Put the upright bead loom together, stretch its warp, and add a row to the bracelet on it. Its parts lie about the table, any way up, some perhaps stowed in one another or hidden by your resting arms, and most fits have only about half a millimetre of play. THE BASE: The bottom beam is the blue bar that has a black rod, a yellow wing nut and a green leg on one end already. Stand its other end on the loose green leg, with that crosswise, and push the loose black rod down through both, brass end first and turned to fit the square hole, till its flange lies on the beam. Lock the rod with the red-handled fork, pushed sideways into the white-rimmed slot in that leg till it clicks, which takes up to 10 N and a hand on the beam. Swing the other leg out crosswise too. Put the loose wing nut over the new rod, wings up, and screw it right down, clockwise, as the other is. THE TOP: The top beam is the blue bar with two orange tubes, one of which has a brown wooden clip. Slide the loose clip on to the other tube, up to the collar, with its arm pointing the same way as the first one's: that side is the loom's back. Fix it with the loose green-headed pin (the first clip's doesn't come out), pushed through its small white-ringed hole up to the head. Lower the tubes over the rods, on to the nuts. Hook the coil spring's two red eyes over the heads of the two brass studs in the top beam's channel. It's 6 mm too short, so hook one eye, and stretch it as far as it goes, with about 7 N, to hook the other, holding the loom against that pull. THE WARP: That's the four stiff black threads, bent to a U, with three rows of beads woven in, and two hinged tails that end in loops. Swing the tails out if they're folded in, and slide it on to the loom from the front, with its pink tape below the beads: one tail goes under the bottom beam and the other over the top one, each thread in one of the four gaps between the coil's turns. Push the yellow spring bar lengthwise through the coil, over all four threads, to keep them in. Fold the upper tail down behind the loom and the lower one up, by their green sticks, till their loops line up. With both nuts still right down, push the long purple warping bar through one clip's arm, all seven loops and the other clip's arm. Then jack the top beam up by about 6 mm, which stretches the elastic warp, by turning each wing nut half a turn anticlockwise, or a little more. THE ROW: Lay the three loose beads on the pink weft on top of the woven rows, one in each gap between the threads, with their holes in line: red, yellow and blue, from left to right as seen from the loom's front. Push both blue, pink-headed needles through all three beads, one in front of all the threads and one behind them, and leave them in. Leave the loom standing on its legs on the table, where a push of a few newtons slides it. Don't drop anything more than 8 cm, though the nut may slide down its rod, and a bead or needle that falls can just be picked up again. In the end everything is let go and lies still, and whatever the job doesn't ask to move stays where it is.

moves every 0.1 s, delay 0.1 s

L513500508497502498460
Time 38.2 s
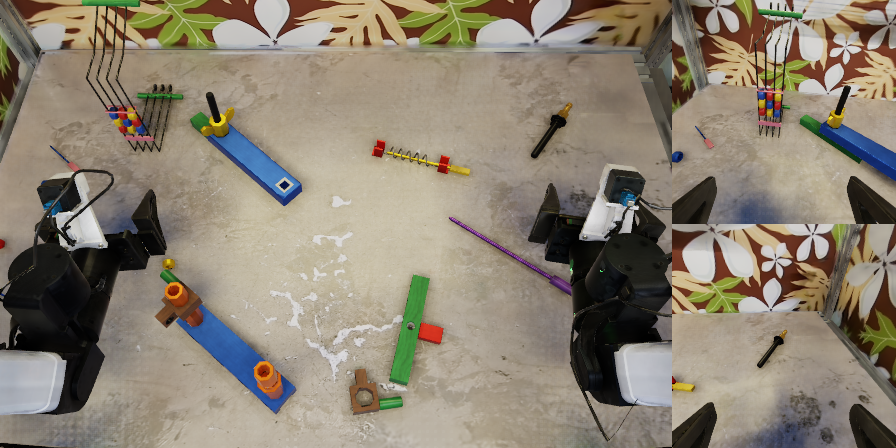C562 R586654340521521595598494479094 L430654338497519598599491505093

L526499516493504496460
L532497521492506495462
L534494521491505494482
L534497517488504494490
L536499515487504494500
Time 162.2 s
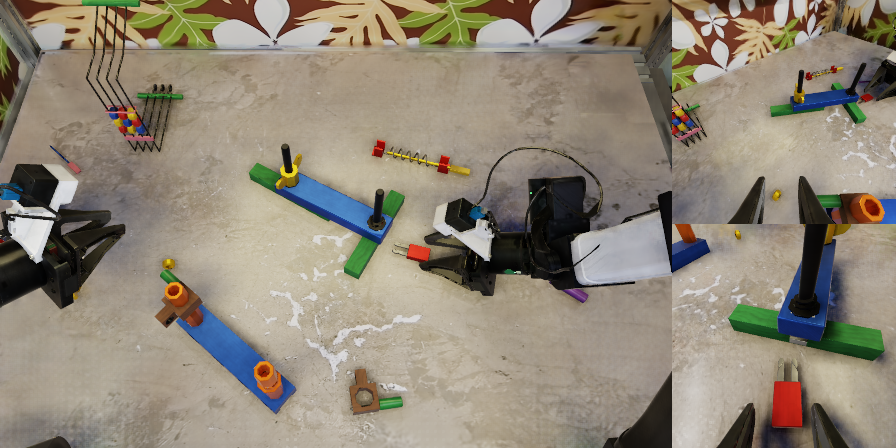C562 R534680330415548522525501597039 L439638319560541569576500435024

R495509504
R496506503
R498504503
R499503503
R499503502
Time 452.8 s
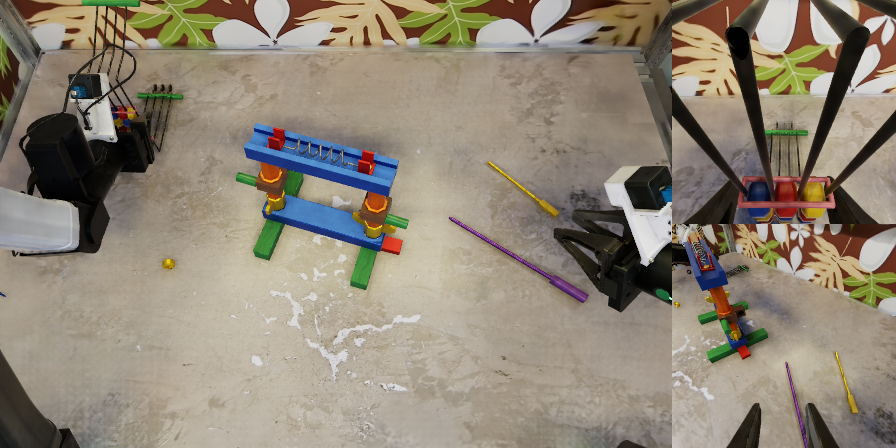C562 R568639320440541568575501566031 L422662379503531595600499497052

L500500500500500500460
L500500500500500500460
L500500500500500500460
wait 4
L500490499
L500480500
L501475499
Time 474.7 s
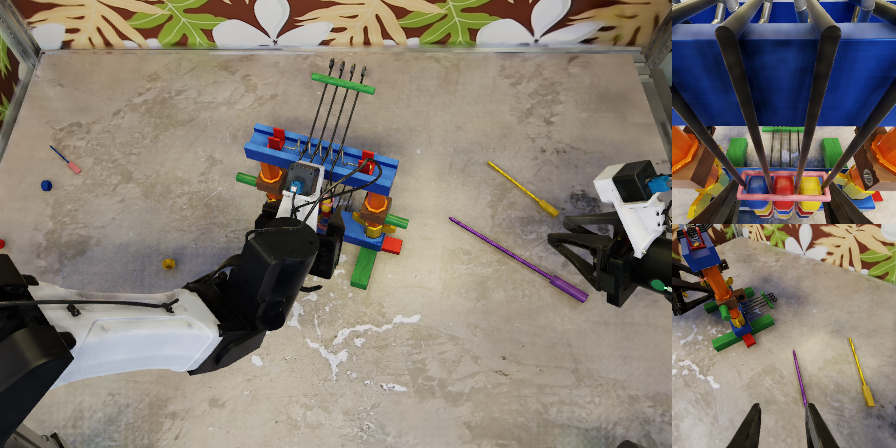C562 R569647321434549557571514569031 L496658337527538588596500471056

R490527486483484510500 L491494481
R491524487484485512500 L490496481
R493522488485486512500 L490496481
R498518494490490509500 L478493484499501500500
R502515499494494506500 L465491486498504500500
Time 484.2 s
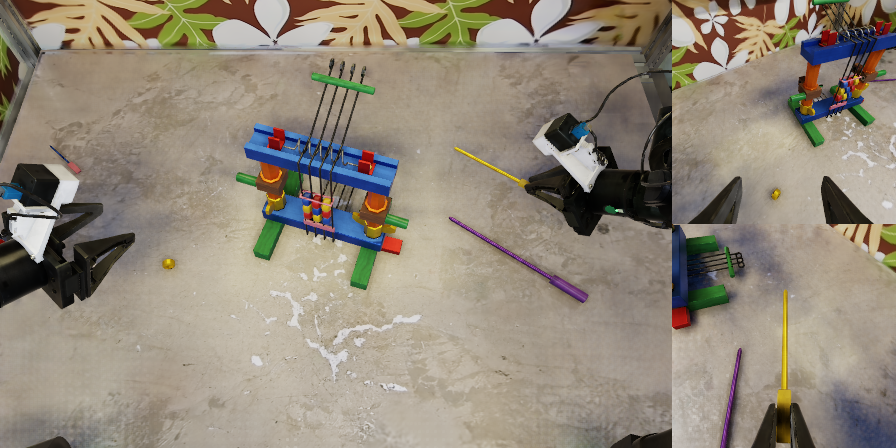C562 R568660347439564547557494582009 L439639319559542569576499435056

R462436474508481501491
R467443473508483502491
R470448474507485503491
R475455476507487504491
R477457479507489504491
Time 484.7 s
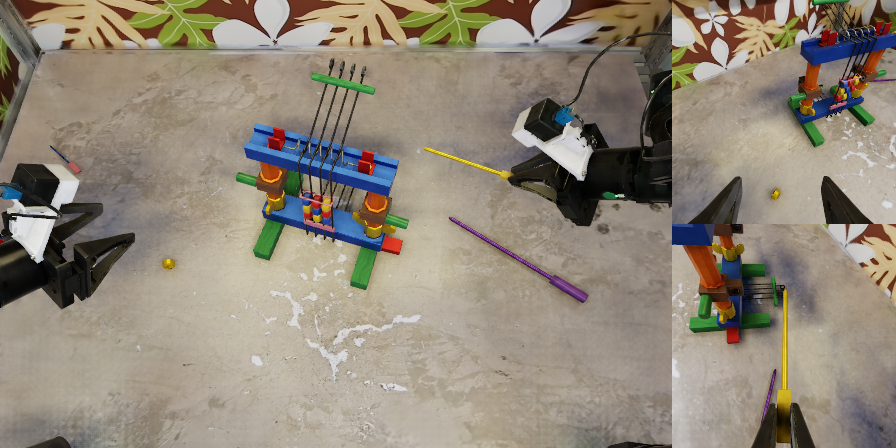C562 R558645339434565539542489590009 L439639319559542569576499435056

R479459481507489505491
R480459483508490505491
R481459484508490505491
R481460483508491506491
R482460483508491506491
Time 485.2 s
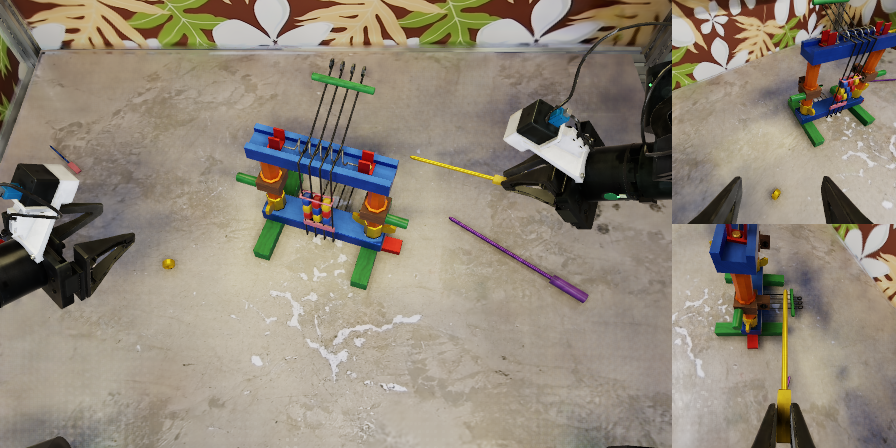C562 R554639334432565534535488593009 L439639319559542569576499435056

R483461482508491506491
R484466484506492507491
R485470485504494507491
R487476487502495508491
R488478488501496508491
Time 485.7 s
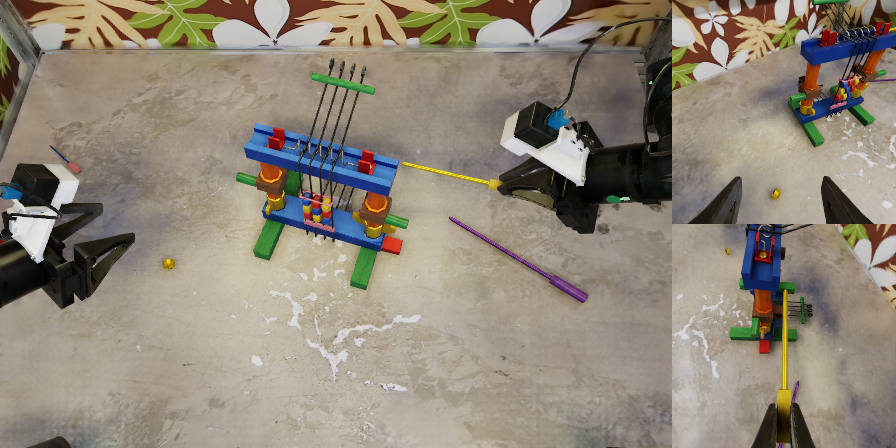C562 R551635330431565530531489594009 L439639319559542569576499435056

R489479488500497509491
R489481488499498509491
R489482488498498509491
R489484488497499509491
R488485489497498509491
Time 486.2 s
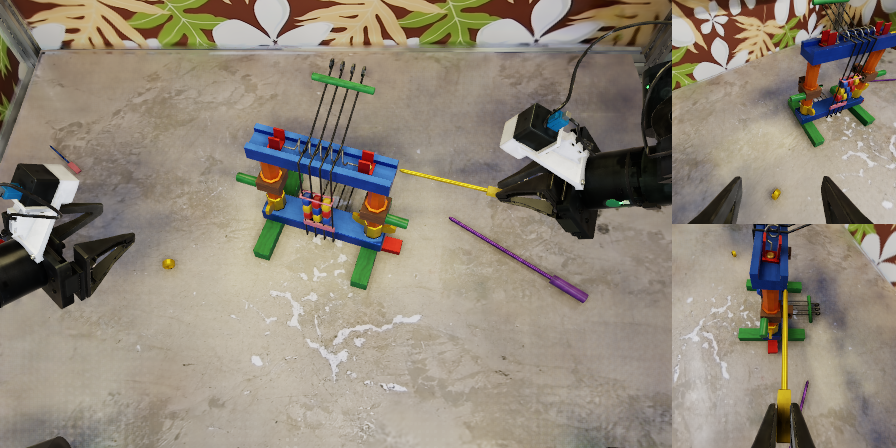C562 R551636328430566528532494595009 L439639319559542569576499435056

R486486489497498509491
R483486491498498509491
R482486494499498509491
R481485496501498508491
R481485497502497508491
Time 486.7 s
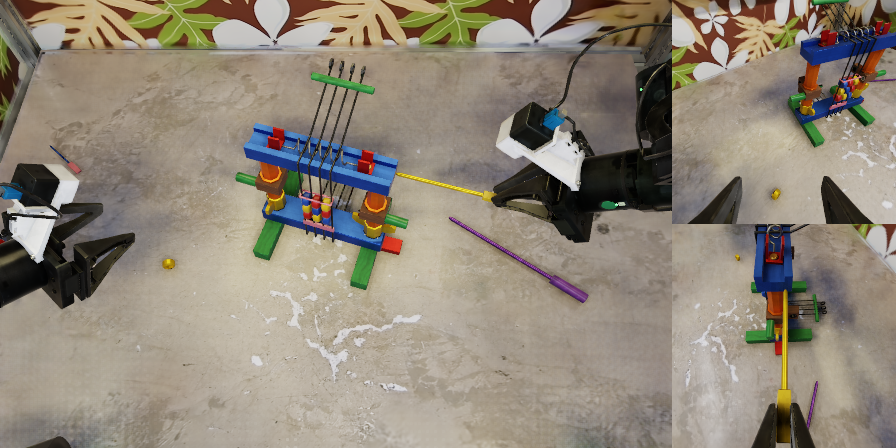C562 R549636327429566525534501594009 L439639319559542569576499435056

R482485497503496507491
R485485496504496507491
R487485496504496507491
R487485496504495507491
R487485496504495507491
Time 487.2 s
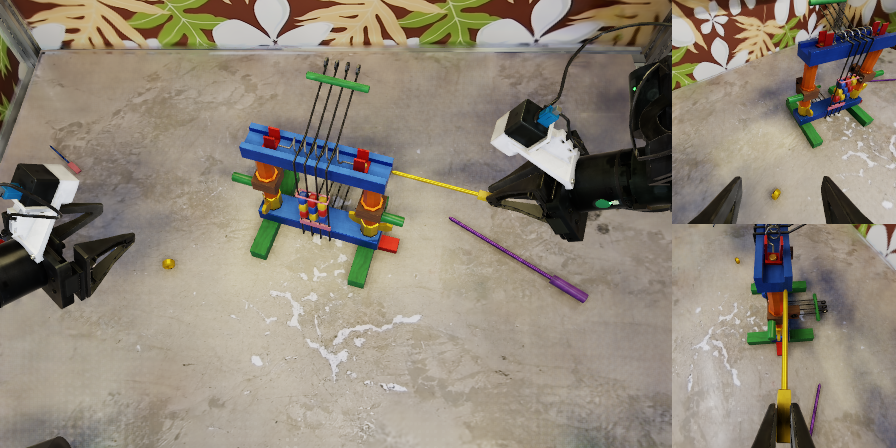C562 R548636327429566525535502594009 L439639319559542569576499435056

R487486496504495507491
R489486496504496507491
R491487496503497506491
R493488497503497506491
R495489498502498505491
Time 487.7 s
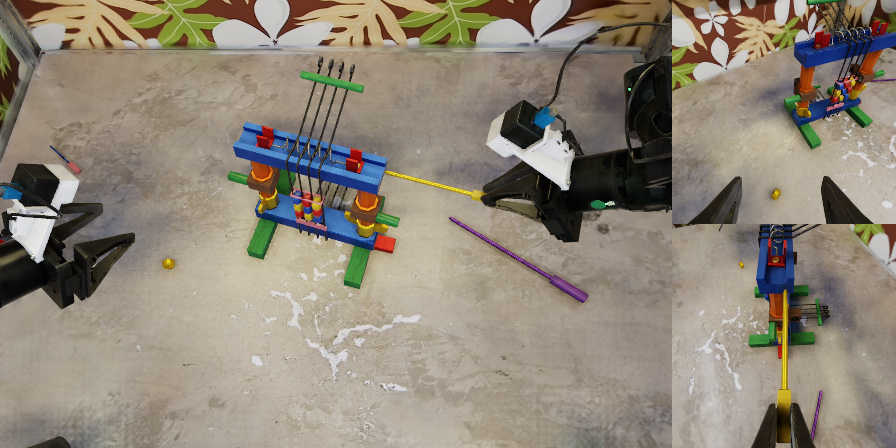C562 R546635326427564525533501595009 L439639319559542569576499435056

R496493499501498503491
R498495500
R500497501
R502499502
R508503504501503496491
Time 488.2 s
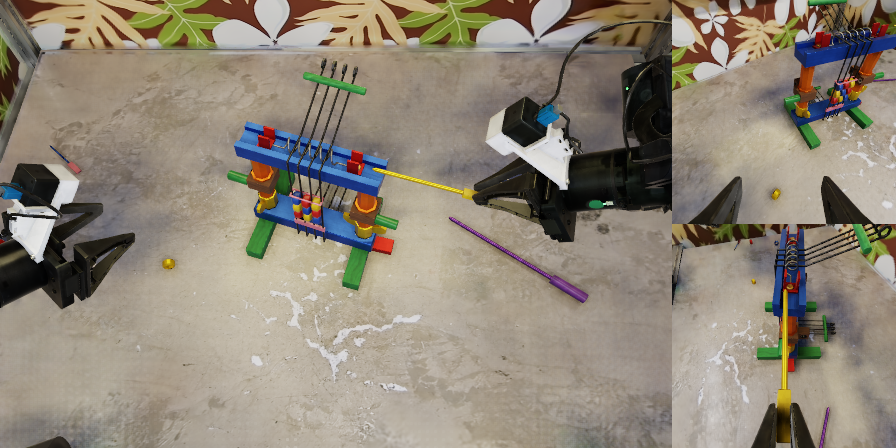C562 R542632325421557522528503596009 L439639319559542569576499435056

R509504505501504495491
R509505504500504495491
R508506504500503495491
R507506503499503496491
R505504502499502497491
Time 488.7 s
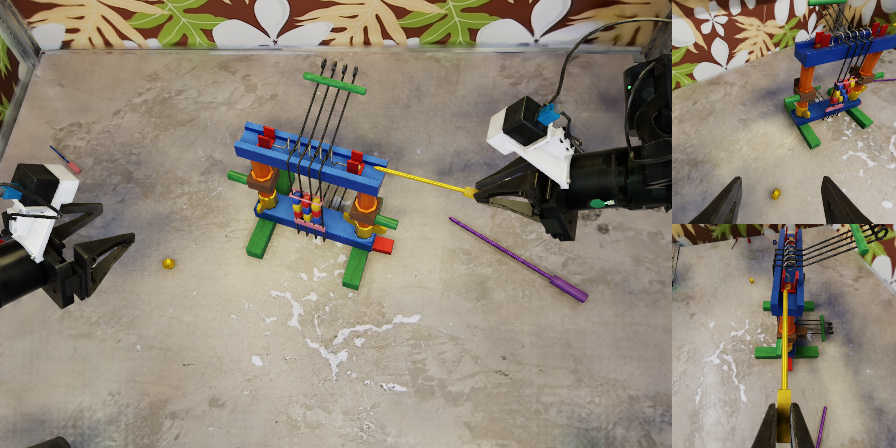C562 R543632325422559523529501596009 L439639319559542569576499435056

R503503501
hold
hold
hold
hold
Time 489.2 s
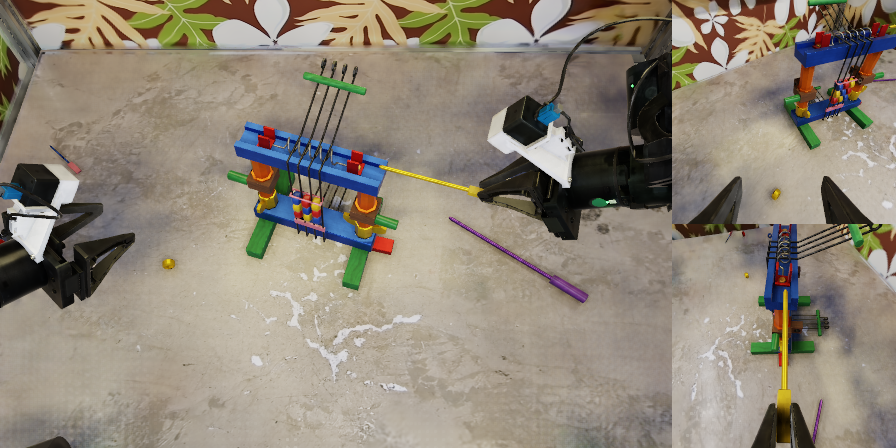C562 R544632326424560525531500595009 L439639319559542569576499435056

hold
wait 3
R496500501
R493500501
R492500502
R491500503
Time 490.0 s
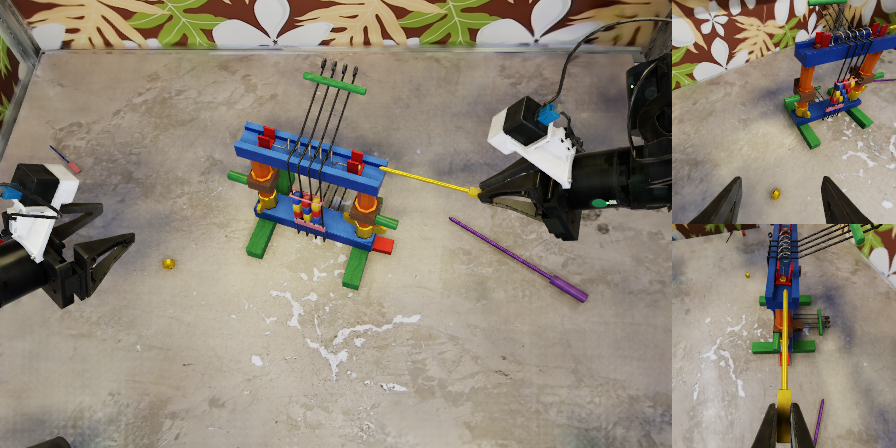C562 R544632326424561524531501595009 L439639319559542569576499435056

R489501504
R490501504
R490501504501502500491
R490502504
R491502504
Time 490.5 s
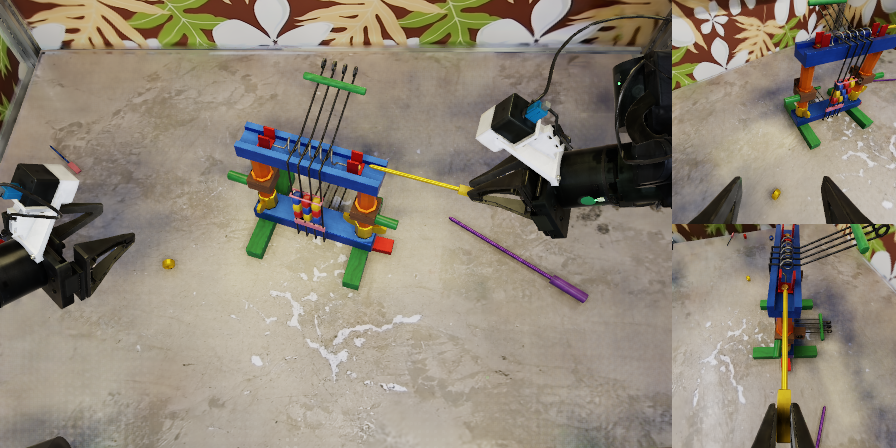C562 R541632326424560524531501595009 L439639319559542569576499435056

R490503502
R490504502
R490504501
R491505501
R490505501
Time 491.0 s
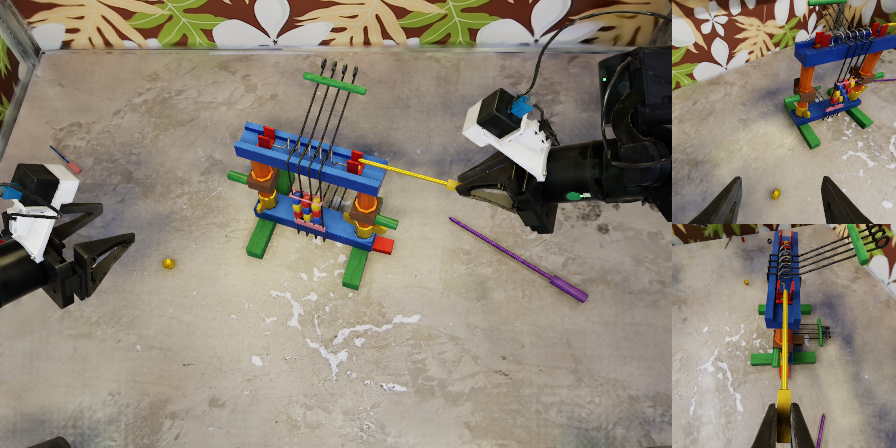C562 R538631327424560525531500595009 L439639319559542569576499435056

R491505501
R490506501
R490506502500502500491
R490506502
R493507501
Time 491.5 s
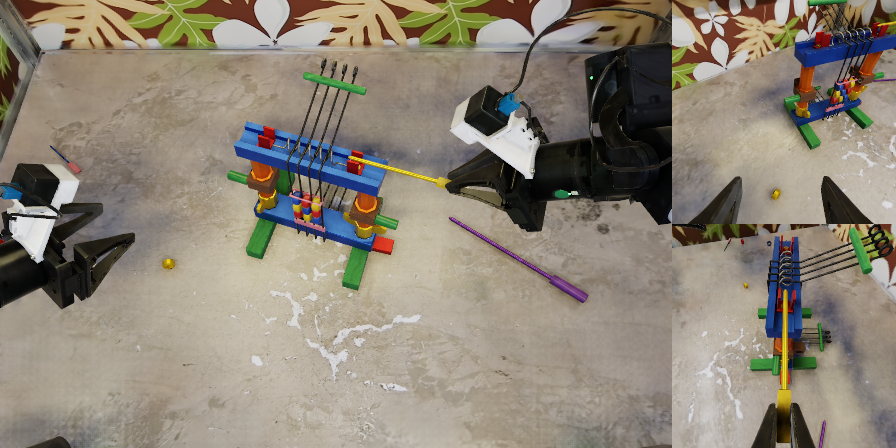C562 R535631328424560526531499595009 L439639319559542569576499435056

R496506501
R497506500
R497506500
R497506499
R498505499
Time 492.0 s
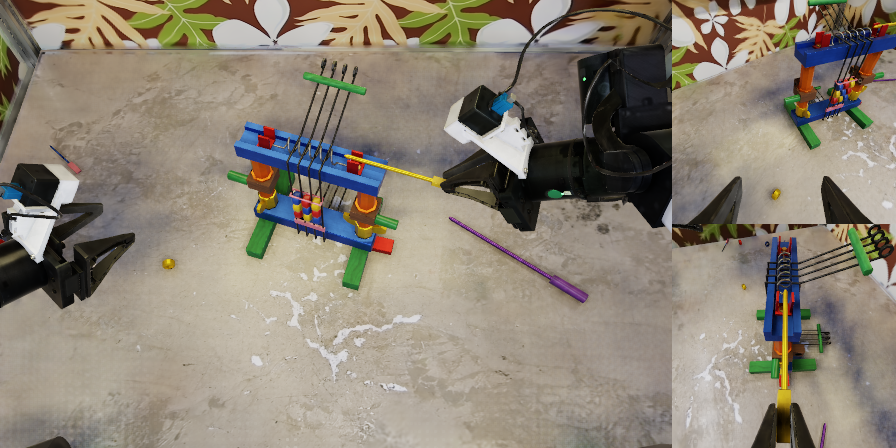C562 R534631328424560526533500595009 L439639319559542569576499435056

R499503500
hold
hold
hold
hold
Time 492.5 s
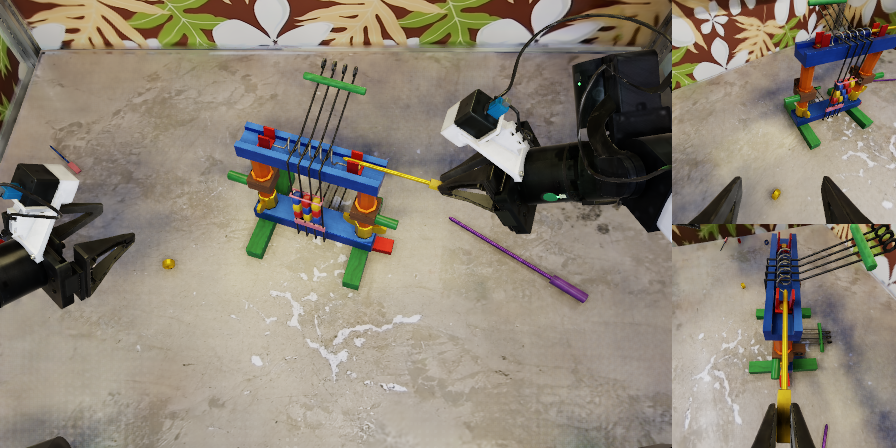C562 R533633328425560527533500594009 L439639319559542569576499435056

hold
R497499499
R494499500
R492499501
R492499502
R493499504
R492499505
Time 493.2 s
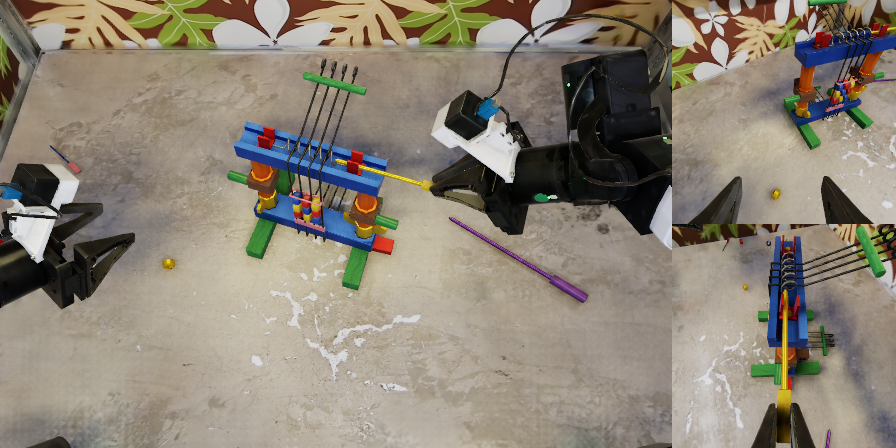C562 R531632328424560526532499595009 L439639319559542569576499435056

R492500505
R491500506
R491500507
R490499507
R490498508
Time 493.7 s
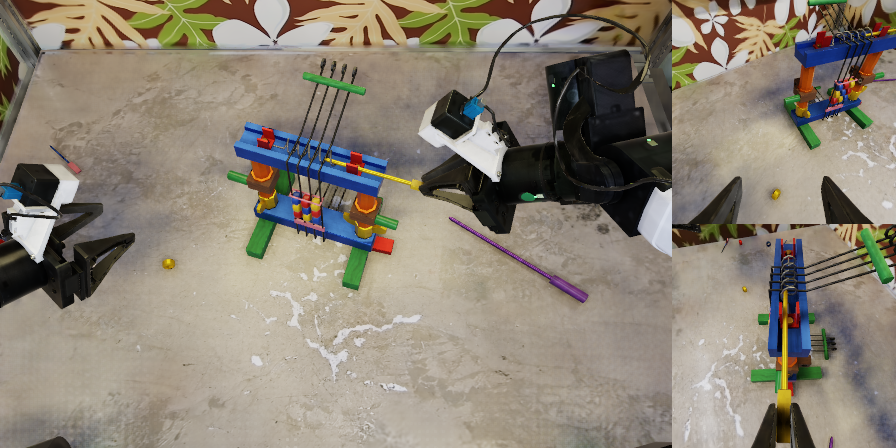C562 R528633328425560526533500594009 L439639319559542569576499435056

R489498509
R500500500
R500500500
R502500499
hold
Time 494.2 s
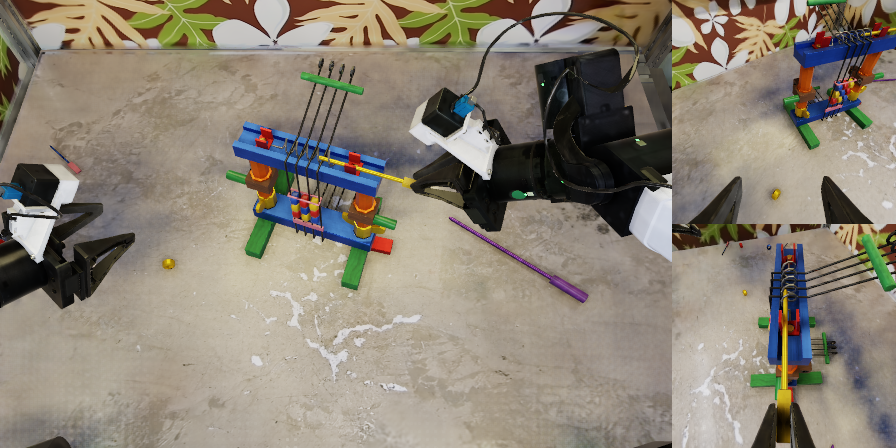C562 R526633329424560526532499595009 L439639319559542569576499435057

R502500500
R500500502502500499491
R498499504504500498491
R496499506506500498491
R497499506505500498491
R498499505504500499491
R500499504
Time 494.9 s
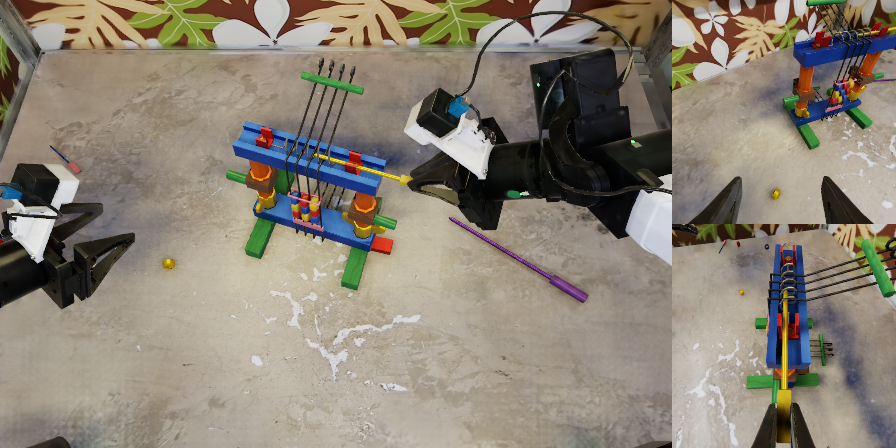C562 R525633330425560528532496595009 L439639319559542569576499435057

R500500503
R499499502
R499500502
R499499502
hold
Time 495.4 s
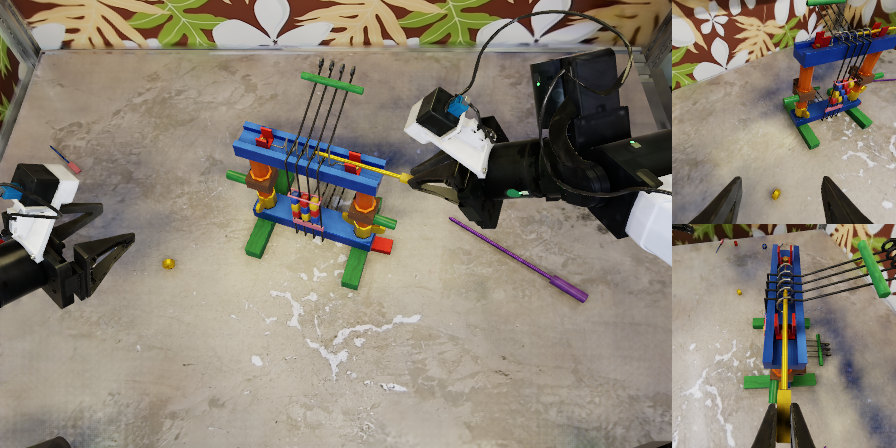C562 R525632330425560529533495594009 L439639319559542569576499435057

hold
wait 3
R497500501
R494500502
R492500503
R493500505
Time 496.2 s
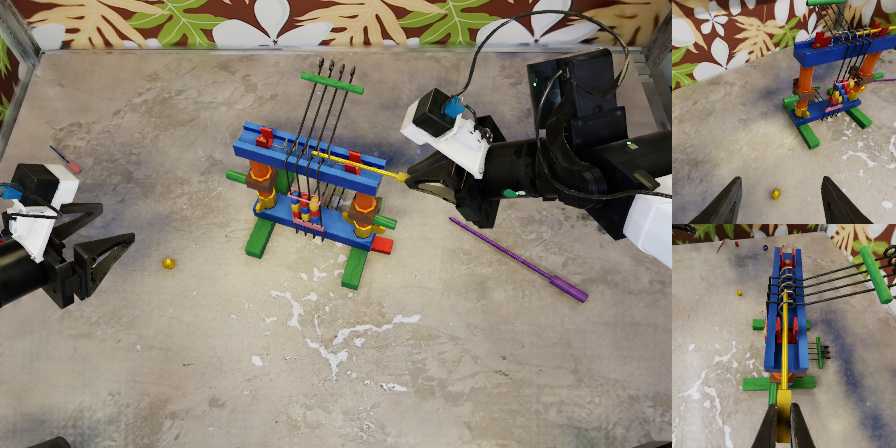C562 R524632330425559529532493595009 L439639319559542569576499435057

R493500506
R493499507
R492499507
R493498506499502500491
R492498506
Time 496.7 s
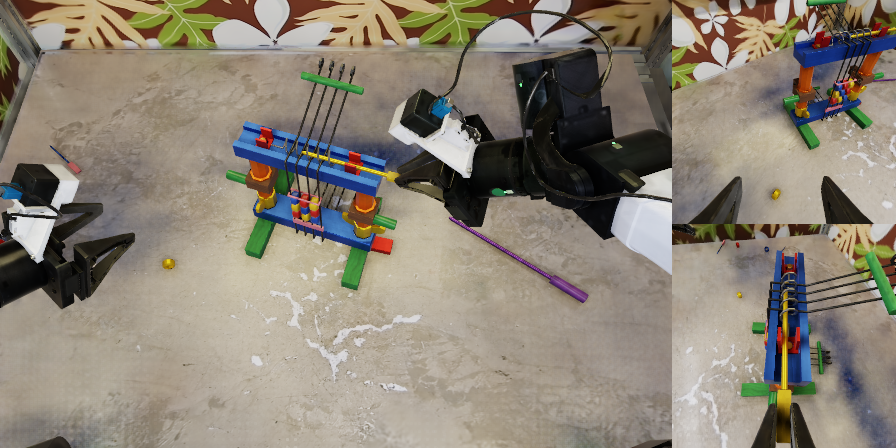C562 R521633331425559529531492595009 L439639319559542569576499435057

R492498507
R491498507
R493498507
R493498507499502500491
R492498507
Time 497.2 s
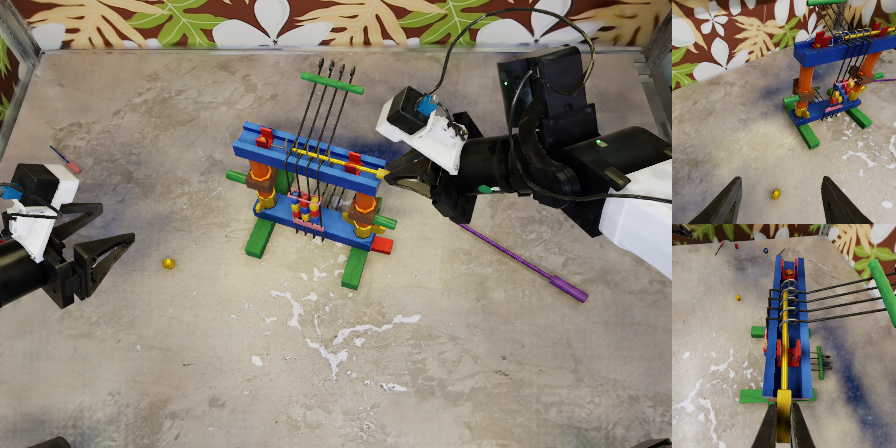C562 R518633332425559530531492595009 L439639319559542569576499435057

R491498507
R492498507
R493499507
R492499507499502500491
R491498507
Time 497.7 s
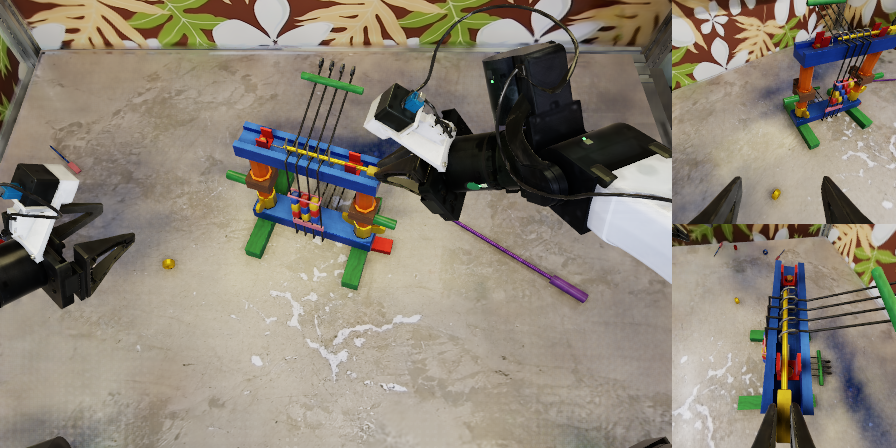C562 R515633333425559530531491595009 L439639319559542569576499435057

R492498507
R495499506
R497499505
R499499505
R499499505
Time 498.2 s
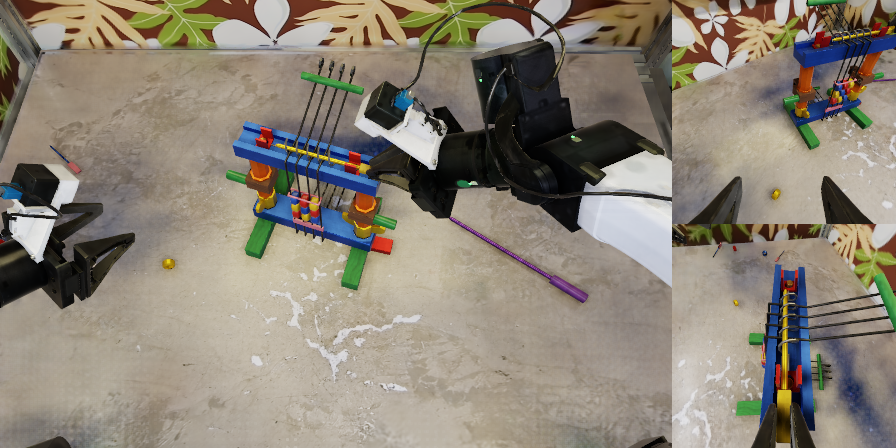C562 R513633334425559530531491595009 L439639319559542569576499435057

R499499505
R499499505
R499499504
R500499502
hold
hold
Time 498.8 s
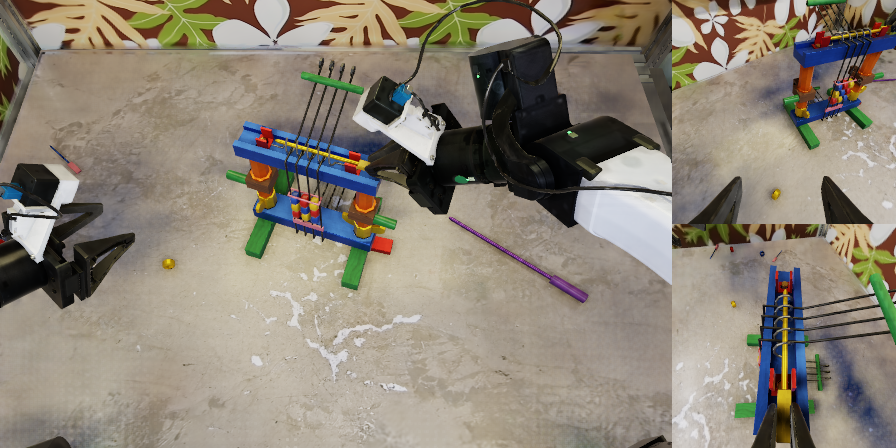C562 R513633335426560531532492594009 L439639319559542569576499435057

hold
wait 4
R500499499501499500514
R500499500501499500513
R500499500501499500511
hold
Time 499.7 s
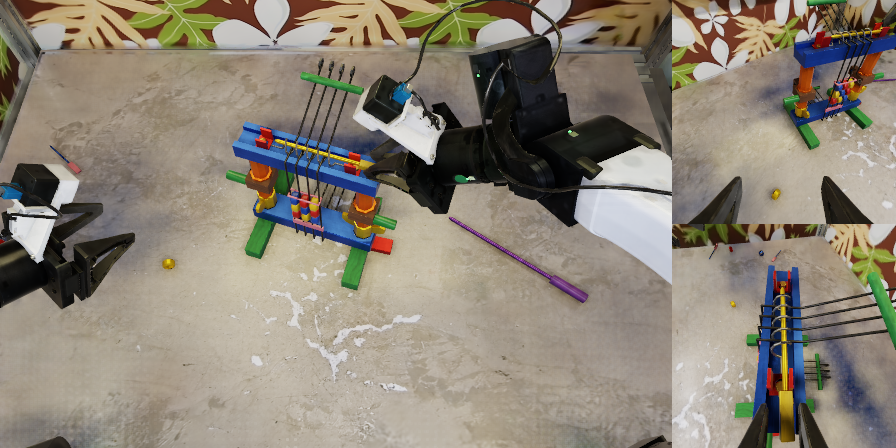C562 R513632335426560531533492594021 L439639319559542569576499435057

hold
hold
hold
hold
hold
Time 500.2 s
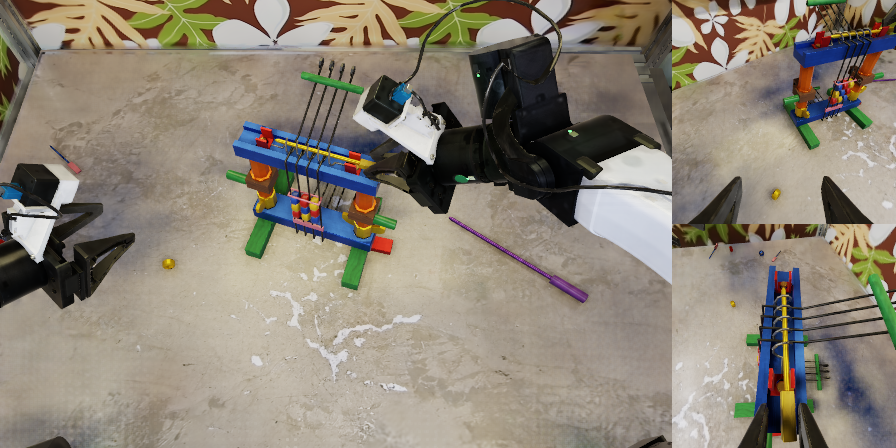C562 R513632335426560531532492594021 L439639319559542569576499435057

hold
R504497499 L511505509501498503460
R507495500 L522510517501495507460
R508494500 L522511518500494507462
R509492498 L519511523501490507483
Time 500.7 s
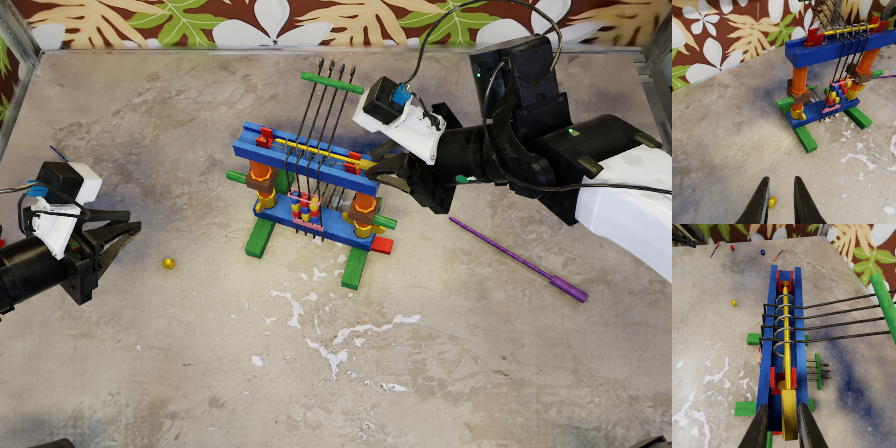C562 R513632335426560530532491594021 L446641321560544567574502433011

R510490496 L516510528503486506500
R509489495 L517511526503488505500
R510486494 L520512525505487503500
R510483494 L520509526507486501500
R509483494 L522508524508487500500
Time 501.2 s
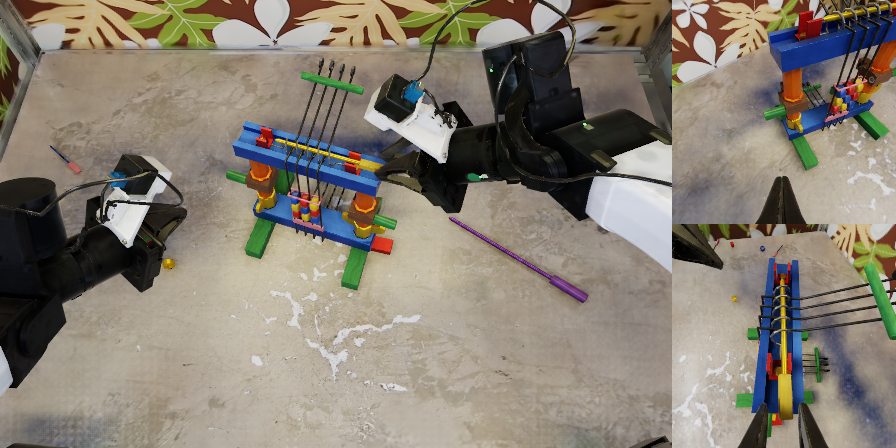C562 R517632334427561529532493595021 L457647327553548570577507437000

R509484494 L525506521508488497500
R510485493 L526503519510487495500
R510486493 L527501515510488493500
R503480502498502505479 L528501510511488491500
R495474510495503509479 L529498507511488489500
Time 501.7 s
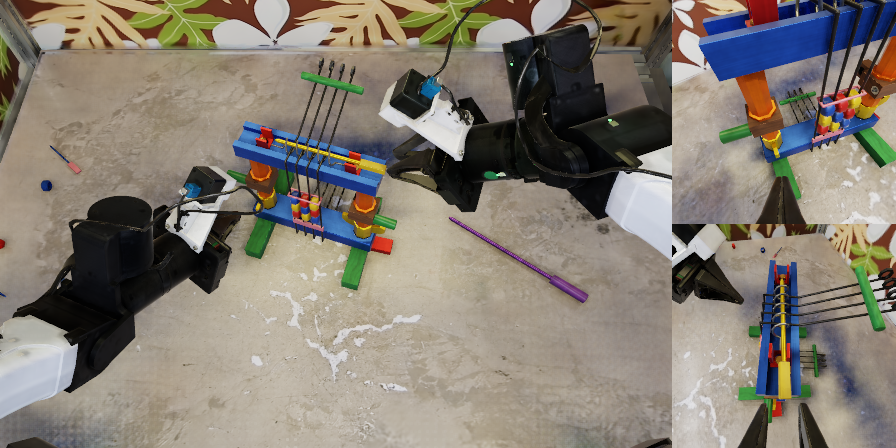C562 R520629333426561530532493594014 L472655330550545574581508441000

R492474513493503510493 L525495505511488489500
R489479518488504512500 L526493505511488487500
R488484520483505514500 L526492505511488485500
R487486523480506516500 L525494509510489486500
R487487523479506517500 L522494513508490487500
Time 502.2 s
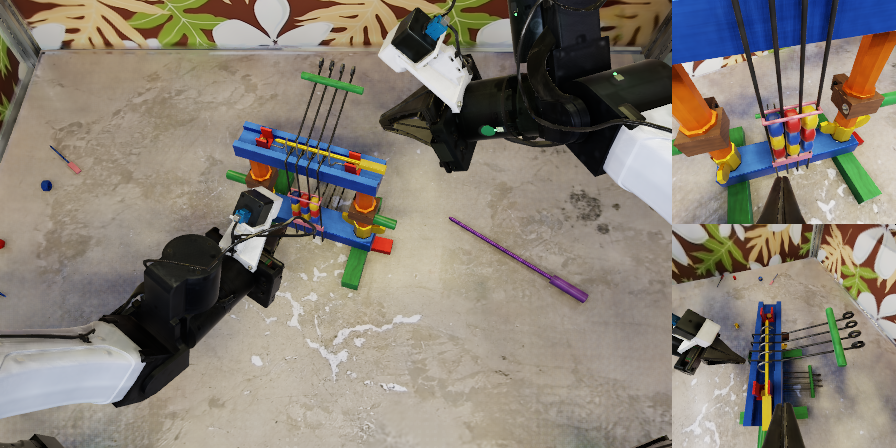C562 R515618341420553528536503593000 L487660329549536580584505446000

R487492523479505517500 L511487516508491489500
R486495524480504517500 L505479515508493490500
R490497517486503513500 L500479510507494492500
R491499516488502512500 L499485507505496495500
R492499514490502511500 L499489506504496497500
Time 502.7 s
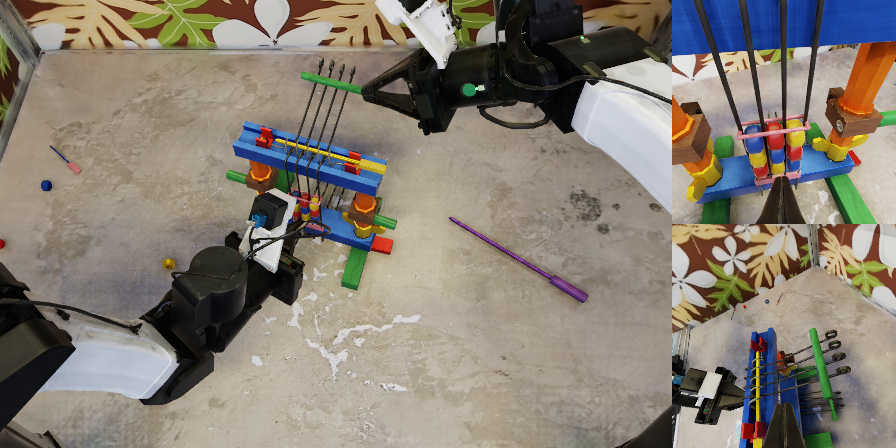C562 R510618349414545522538530587000 L491660331547528584587500451000

R491499516491502511500 L500491505503497497500
R494500513493502508500 L500493504502498498500
R495499511495501507500 L501496502
R495497510497501506500
R494498510497501506500
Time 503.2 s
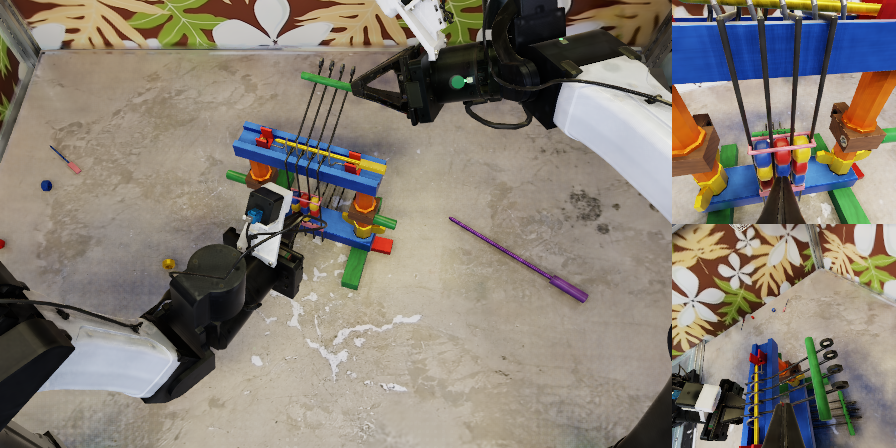C562 R508619353410540519536542583000 L491657333545525586589499454000

R494500510497501505500
R494502510497501505500
R494501510497501505500
R496500508498501504500
R497499506499500503500
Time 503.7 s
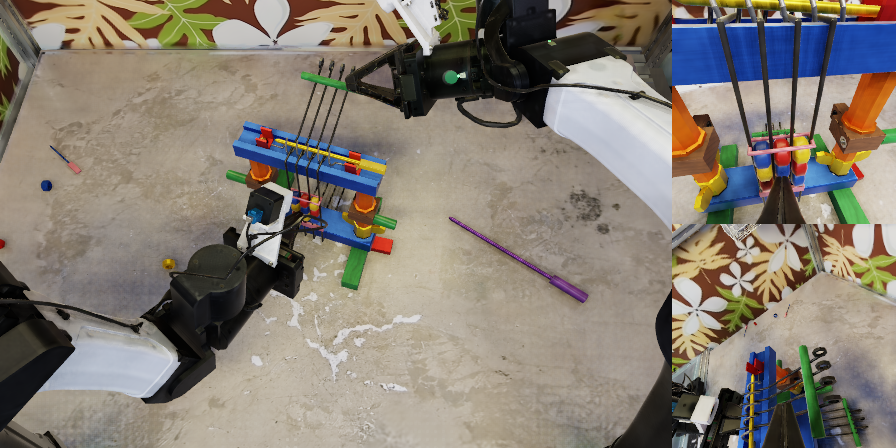C562 R506620355409537518535547581000 L491657333545524586589499454000

R498497504
R499497503
R499499503
R499500503
R499500503
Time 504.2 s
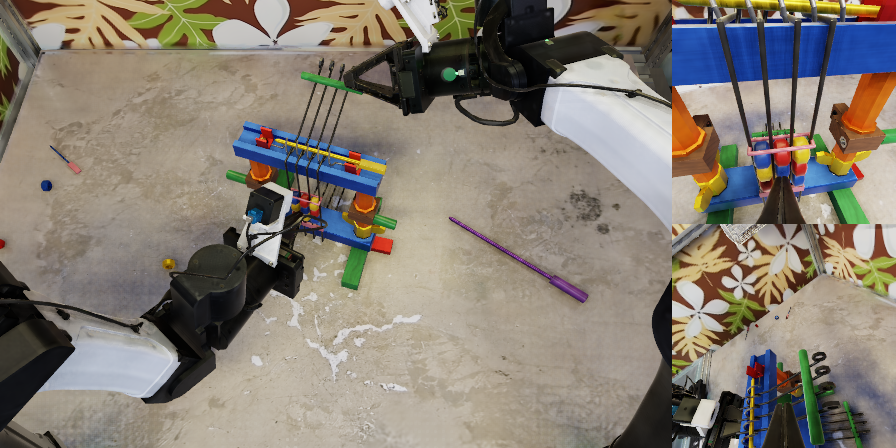C562 R505620356408536518534548581000 L491657333545524586589499454000

R500500502
hold
hold
hold
hold
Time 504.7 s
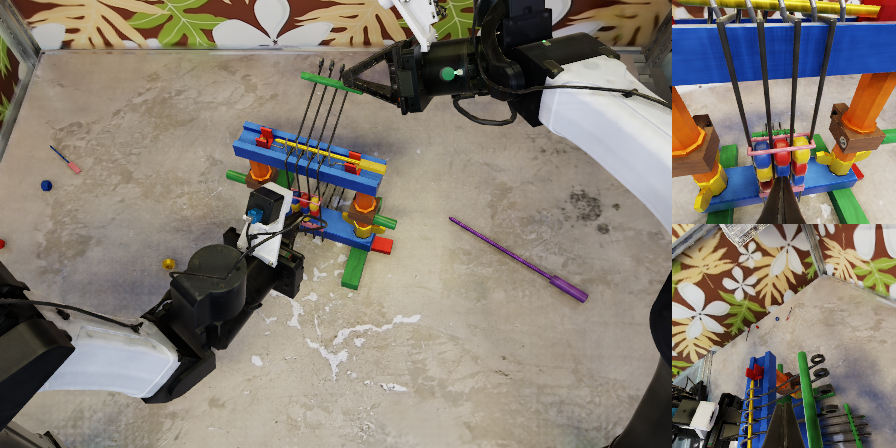C562 R505620357408535518534549581000 L491657333545524586589499454000

hold
R501506502 L501501501
R502512505499501499500 L501501502501499500500
R503517508494501500500 L502502502
R504521509489501501500 L502502502
R505521509486501502500 L500497503
R505519507485501503500 L499493504503498498500
R504518504484501503500 L499493503503498498500
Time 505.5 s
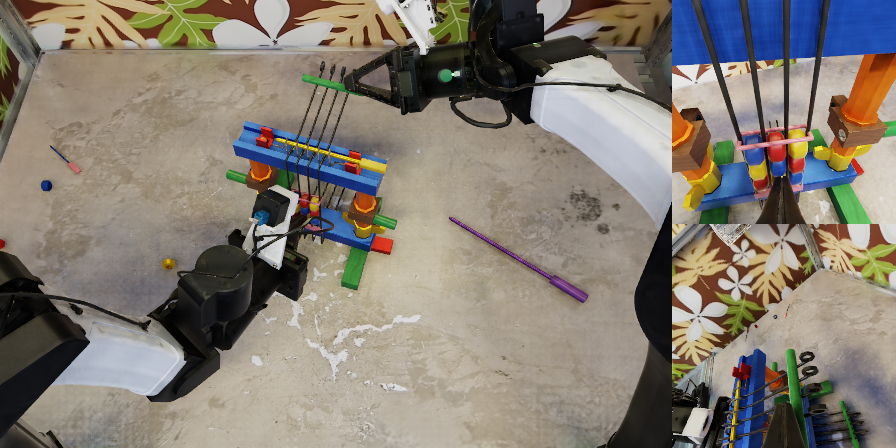C562 R506625360408535516534555576000 L492660333545526585588500453000

R503519502484501502500 L499493503503498498500
R502521501486501500500 L499493503503498498500
R502522500487501498500 L499494502502498499500
R502523498489500496500 L499496502
R502524497489500495500 L500498501
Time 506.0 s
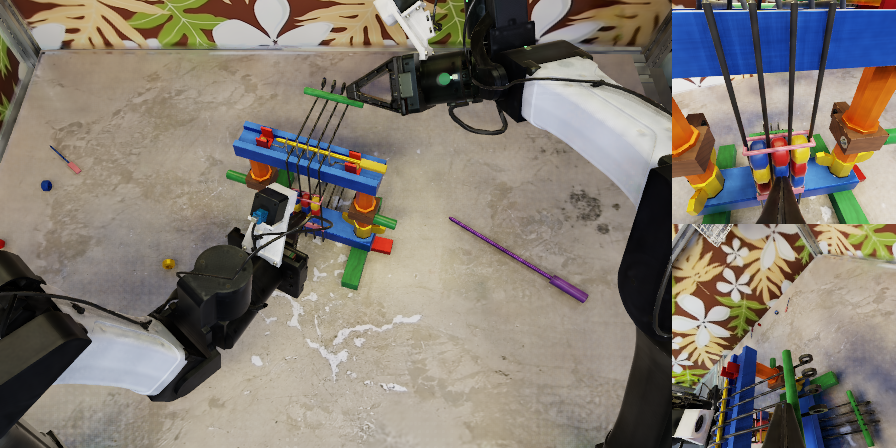C562 R506632362407535512534567567000 L492658333544524586589500454000

R501526494490500494500
R501527493490500494500
R501527492488500495500
R502527492486500496500
R501525491484499497500
